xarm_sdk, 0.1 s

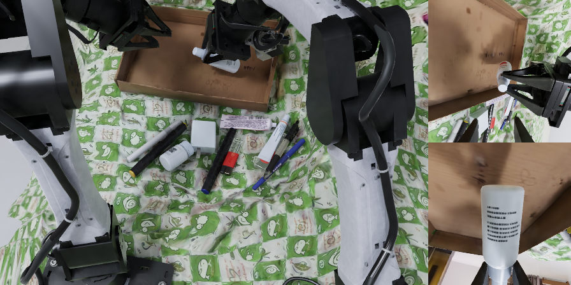R 411 114 108, 3 50 -86, -95 -25 -18, 22. L 386 197 159, 32 -69 -65, 10 -65 75, 32. Camera -118 -2 713, 49 10 -87, 20 -98 0
right.set_servo_cartesian([411.5, 114.1, 107.7, -168.1, 28.1, -69.6])
right.set_gripper_position(200)
left.set_servo_cartesian([385.9, 196.9, 159.0, 130.7, -8.1, 17.8])
left.set_gripper_position(296)

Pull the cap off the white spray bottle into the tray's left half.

right.set_servo_cartesian([408.7, 120.7, 111.3, -168.1, 28.8, -70.4])
right.set_gripper_position(145)
left.set_servo_cartesian([386.0, 185.9, 154.3, 128.5, -5.8, 18.6])
left.set_gripper_position(294)
